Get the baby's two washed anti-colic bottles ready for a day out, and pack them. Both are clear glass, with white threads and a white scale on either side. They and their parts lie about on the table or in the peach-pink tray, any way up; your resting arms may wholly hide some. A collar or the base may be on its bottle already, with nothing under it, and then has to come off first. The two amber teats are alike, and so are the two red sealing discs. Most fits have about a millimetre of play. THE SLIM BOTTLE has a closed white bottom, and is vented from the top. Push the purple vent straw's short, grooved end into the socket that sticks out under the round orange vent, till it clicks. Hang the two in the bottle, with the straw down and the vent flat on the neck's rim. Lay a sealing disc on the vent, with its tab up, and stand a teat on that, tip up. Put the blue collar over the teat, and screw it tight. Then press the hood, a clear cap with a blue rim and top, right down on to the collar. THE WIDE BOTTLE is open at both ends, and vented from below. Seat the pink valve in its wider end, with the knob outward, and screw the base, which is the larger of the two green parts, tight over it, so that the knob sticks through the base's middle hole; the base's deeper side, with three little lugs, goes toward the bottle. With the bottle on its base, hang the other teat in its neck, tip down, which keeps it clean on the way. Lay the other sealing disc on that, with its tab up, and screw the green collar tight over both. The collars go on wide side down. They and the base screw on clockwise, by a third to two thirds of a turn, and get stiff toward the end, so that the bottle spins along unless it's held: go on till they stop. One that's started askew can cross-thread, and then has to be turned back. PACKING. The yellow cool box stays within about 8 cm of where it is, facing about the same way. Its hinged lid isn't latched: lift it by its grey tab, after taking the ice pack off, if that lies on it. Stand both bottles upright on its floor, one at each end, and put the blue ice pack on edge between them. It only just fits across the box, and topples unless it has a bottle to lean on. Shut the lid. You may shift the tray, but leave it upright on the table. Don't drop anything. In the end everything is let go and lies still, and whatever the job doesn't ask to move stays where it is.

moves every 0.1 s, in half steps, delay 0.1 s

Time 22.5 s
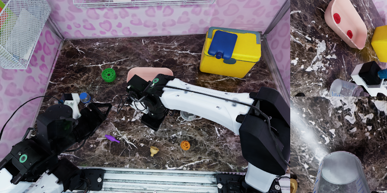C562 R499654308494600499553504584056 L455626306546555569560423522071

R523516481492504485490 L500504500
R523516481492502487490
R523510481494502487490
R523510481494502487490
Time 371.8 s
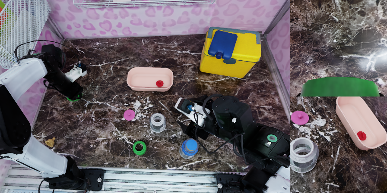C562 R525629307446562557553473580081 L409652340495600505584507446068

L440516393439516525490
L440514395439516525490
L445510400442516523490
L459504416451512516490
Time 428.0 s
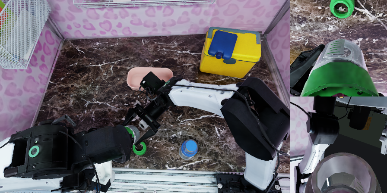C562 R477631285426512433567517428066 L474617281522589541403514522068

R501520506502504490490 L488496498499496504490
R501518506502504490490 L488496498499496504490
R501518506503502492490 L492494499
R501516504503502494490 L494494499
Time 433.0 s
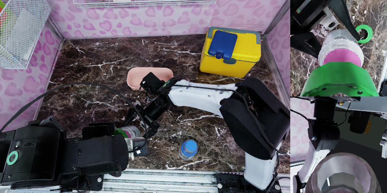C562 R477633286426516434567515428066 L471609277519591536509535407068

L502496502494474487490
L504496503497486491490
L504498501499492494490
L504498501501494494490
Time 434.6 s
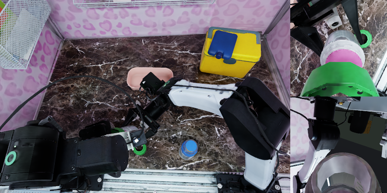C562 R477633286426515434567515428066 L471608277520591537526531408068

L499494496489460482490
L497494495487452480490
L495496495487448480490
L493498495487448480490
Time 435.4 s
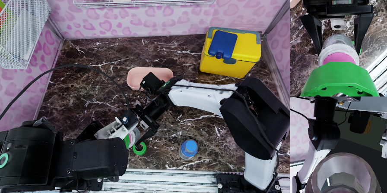C562 R477633286426515434567515428066 L472606277525590537567512426068

L484498497486446484490
L484498497486446484490
L484498497486446484490
L484498497486446484490
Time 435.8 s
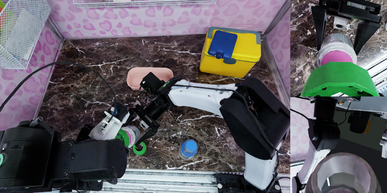C562 R477633286426515434567515428066 L472604276525589537584499445068

L484498497486446484490
L484500497488446484490
L484500499488446484490
L484500499488446484490
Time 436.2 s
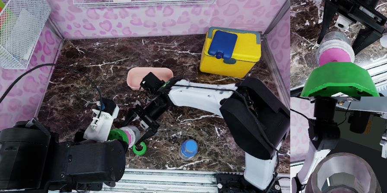C562 R477633286426515434567515428066 L472603275526589538594485469068

L484500501488446486490
L484502501488448486490
L487514506490454488490
L488526510489458490490
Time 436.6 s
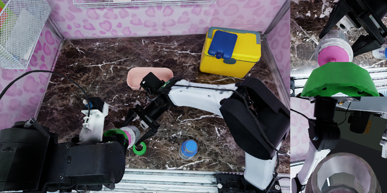C562 R477633286426515434567515428066 L472603275527588539596474494068

L492534515493468495490
L492538515494476497490
L494532511496484497490
L495524507496490497490
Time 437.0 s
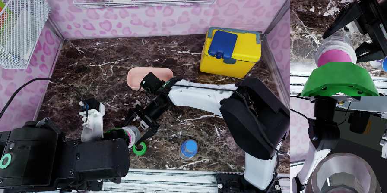C562 R477633286426515434567515428066 L472606277524588540595469510068

L495522507498494500490
L493524507
L491528507
L491526505
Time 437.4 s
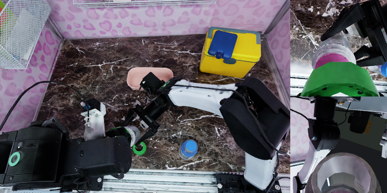C562 R477633286426515434567515428066 L473608278525588541594467513068

L489520502
L490514500497502506490
L488512498497502506490
L486514498497502508490
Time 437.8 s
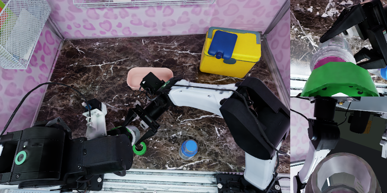C562 R477633286426515434567515428066 L473610279525587542593466514068

L486514498497504508490
L488512498497502506490
L490508496
L495504495
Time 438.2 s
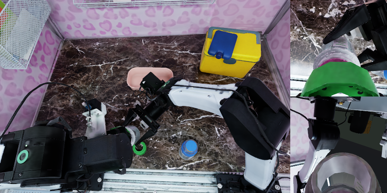C562 R477633286426515434567515428066 L472611279524588541594468514068

L494504497
L496504497
L496502499
hold
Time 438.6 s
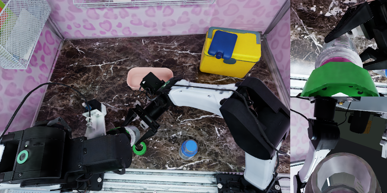C562 R477633286426515434567515428066 L472611279524588540594468514068

hold
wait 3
L502504500
L502508500
L504514501
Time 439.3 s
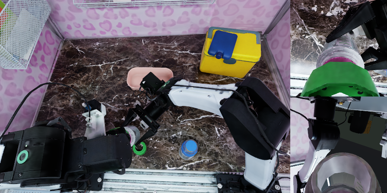C562 R477633286426515434567515428066 L471611279523589540594469514068

L506514501
L510510502
L512504502
L510500502
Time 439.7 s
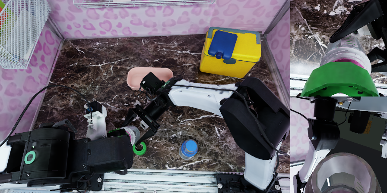C562 R477633286426515434567515428066 L471614279521589540595471514068

L510500502
L508500501
L508500501
L506498501
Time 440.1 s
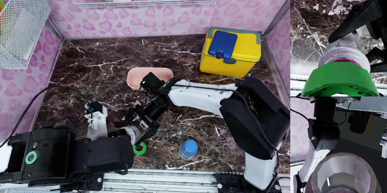C562 R477633286426515434567515428066 L471614279522589540594470514068

L504498501
hold
hold
hold
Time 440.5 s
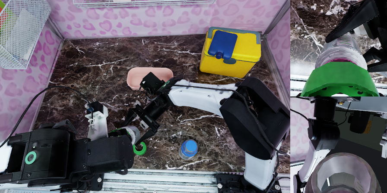C562 R477633286426515434567515428066 L472614279523589540594469514068

hold
L502506502
L503510505
L503510505
L505510507
L505512507
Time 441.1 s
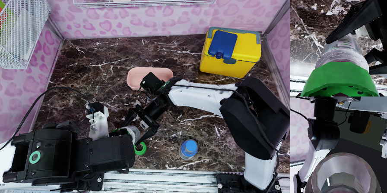C562 R477633286426515434567515428066 L472615279523589540594469514068

L505510505
L505510505
L507508505
L507510505
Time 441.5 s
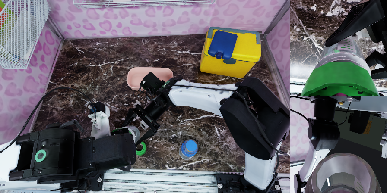C562 R477633286426515434567515428066 L472617280523589541594469515068

L508510503
L506510503
L506510503
L506512503
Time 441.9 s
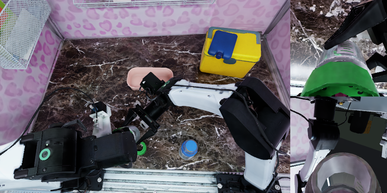C562 R477633286426515434567515428066 L473619281523588541594469515068

L506512503
L500500500500500500490
L500500500
R500496498
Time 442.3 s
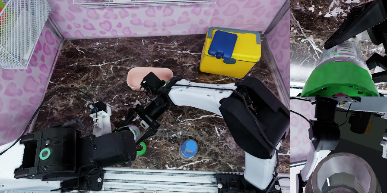C562 R477634286426516435567515427066 L473619281524588541594468515068

R500496498
R500496498 L502500502
R500496498 L504500503498500502490
R500496498
R500496498
R500496498
R500496498
hold
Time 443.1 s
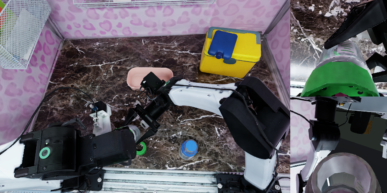C562 R477634286426516435567515427066 L473619282524588540593468515068

R500496498
hold
hold
L498496500
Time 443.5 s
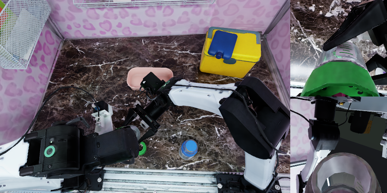C562 R477633286426515435567515427066 L473620282523589540594469515068

L498496500
L498496500
L498496500
L498496500
hold
L498498500505522509490
L498500500511542518490
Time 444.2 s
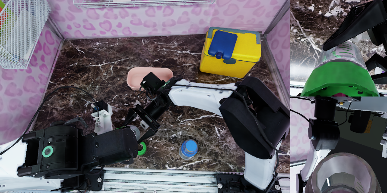C562 R477633286426515435567515427066 L473619282523589540594469514068

L498502500514560527490
L498504500517568533490
L498506500519574535490
L498508502518576537490
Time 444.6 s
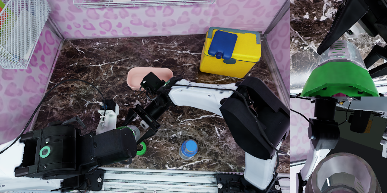C562 R477633286426515435567515427066 L474619282524589539597479487068

L498508502518578537490
L498510502518578537490
L498510502520578538490
L498510502520576538490
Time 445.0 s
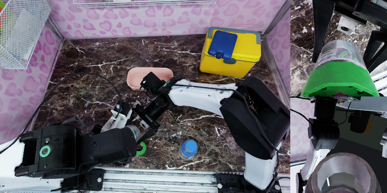C562 R477633286426515435567515427066 L474619282524590537587497451068

L498510502520576538490
L496512501520576538490
L496512501520578538490
L495512503520578538490
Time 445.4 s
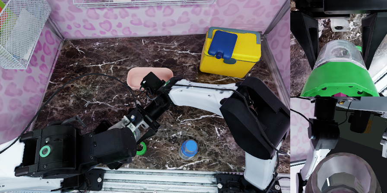C562 R477633286426515435567515427066 L474619282523590536562515423068

L497512504520578538490
L497514504520576538490
L495514503520576538490
L495514503520576538490
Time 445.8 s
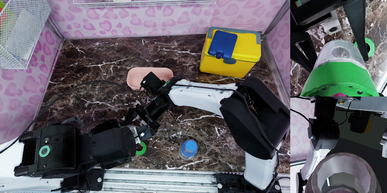C562 R477633286426515435567515427066 L474619282521591536526530408068

L495514503520576538490
L495514503520576538490
L495514505520576538490
L495514505520576538490
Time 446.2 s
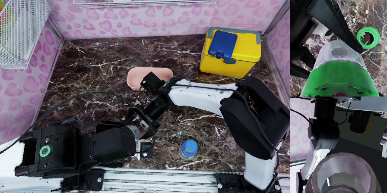C562 R477633286426515435567515427066 L474619282520591537485540409068

L495514505520576538490
L495514505520576538490
L495514505520576538490
L495514505520574538490
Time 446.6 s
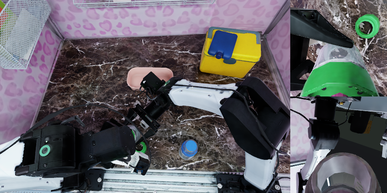C562 R477633286426515435567515427066 L474620282519591537447542426068

L495514505520574538490
L497514506520574540490
L497514508520576540490
L497516508520576540490
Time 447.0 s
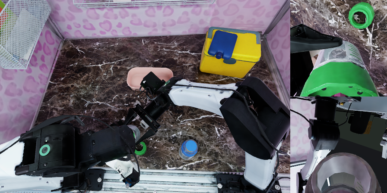C562 R477633286426516435567515427066 L474620282519590538418536455068

L497516508520576540490
L497516506522576540490
L497516506522574540490
L497516508522574540490
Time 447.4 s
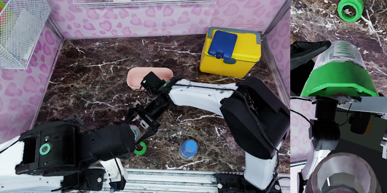C562 R477633286426516435567515427066 L474620282519590539403524492068

L497516508515554531490
L497516506511532520490
L497516506506516513490
L497516506505506509490
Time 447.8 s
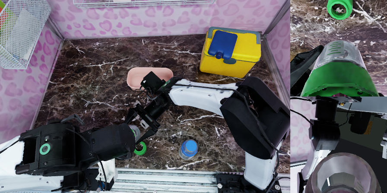C562 R477633286426516435567515427066 L474620282519589540403512519068

L495516505503502507490
L495516505501500506490
L497514506
R499496496 L497512506
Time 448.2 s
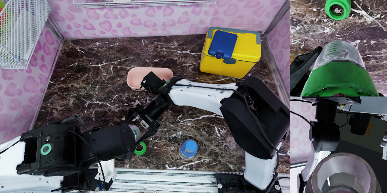C562 R477634287426517435567515427066 L474621282519589541403511522068

R499494496 L497510506
R499494496 L497510504
R499494496 L496504501
R499494496 L494500499
R499494496 L494500499
R499494496 L492494497
R499494496 L491488494
R499496496 L491486494
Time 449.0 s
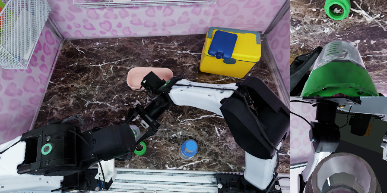C562 R477634287426517435567515427066 L474621282519589541403510523068

L491484494
L489484494501494504490
R502504502 L489484494501494504490
R503506505 L489482494502494502490
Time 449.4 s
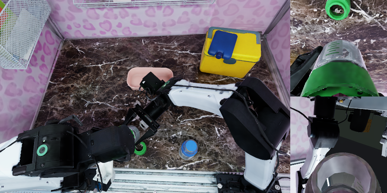C562 R477632286426514434567515428066 L474619281519589541403510523068

R503510507503502494490 L489480494
R503512507503504494490 L489480494
R503512509505504493490 L489480494
R503514509505504493490 L489482494
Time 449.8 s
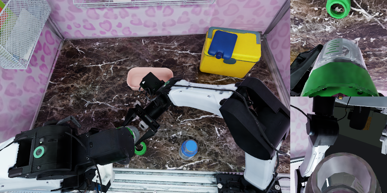C562 R477632285426512433568515428066 L473617280518589542403509523068

R503512509505504495490 L493486495
R503512507505504495490 L495488493
R501510504505502497490 L497490493
R502506502 L497490493
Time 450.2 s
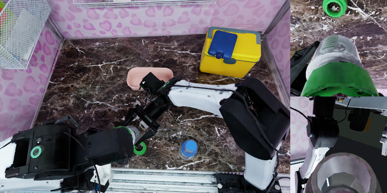C562 R477633285426514434568514428066 L472617281517589542403508522068

R500502502 L499488496
L501490496
L501494496
L503498496
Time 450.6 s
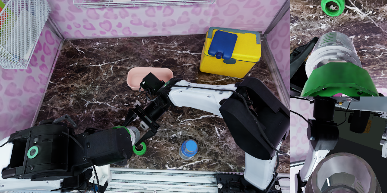C562 R477633285426515434568514428066 L471615280516589543402508520068

L503500496
L503500496
L503500496
hold
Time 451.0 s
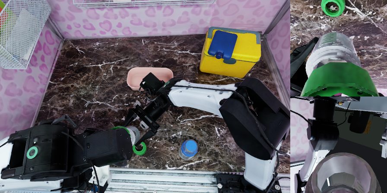C562 R477633285426515434568515428066 L471615280516589542402508520068

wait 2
L498478488496496497490
L491456478497492495490
L490450476495484491490
L481462481493474493490
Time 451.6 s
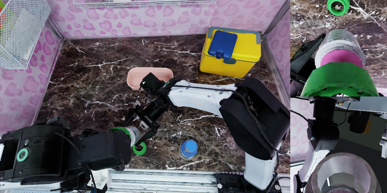C562 R477633285426515434568515428066 L472610278519589542403512519068

L477486490491462492490
L482498497489454490490
L486504502490450486490
L491502505491446482490
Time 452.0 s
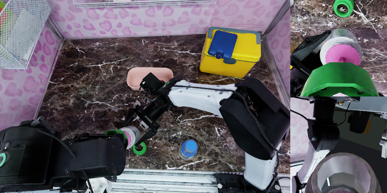C562 R477633285426515434568515428066 L471607275518590540402518503068

L495502503489446480490
L499502504489446478490
L499502504489446478490
L501504504489446478490
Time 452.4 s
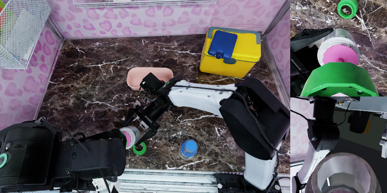C562 R477633285426515434568515428066 L470607275517591539406527477068

L501504504490444476490
L501504504490444476490
L501506504490444476490
L501506504490446476490
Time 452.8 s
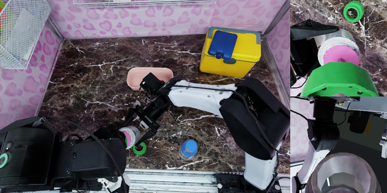C562 R477633285426515434568515428066 L471607275517591538419535453068

L501506504489446478490
L503508505489446478490
L503508505490444476490
L503510505490444476490
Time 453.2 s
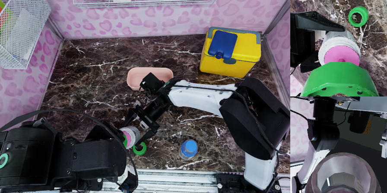C562 R477633285426515434568515428066 L471607275517591537438539432068

L503510505490444476490
L503510505490446476490
L505510505490446476490
L505512505490446476490
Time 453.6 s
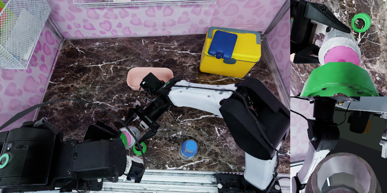C562 R477633285426515434568515428066 L471607276518591536462540417068

L505512505490446476490
L506512503490444476490
L506510503490444476490
L507510505490444476490
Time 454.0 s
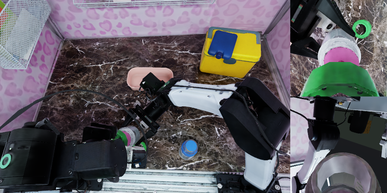C562 R477633285426515434568515428066 L471607276519591536489538408068

L505510505495460483490
L505510505498474489490
L505510507501486494490
L505508507503492496490
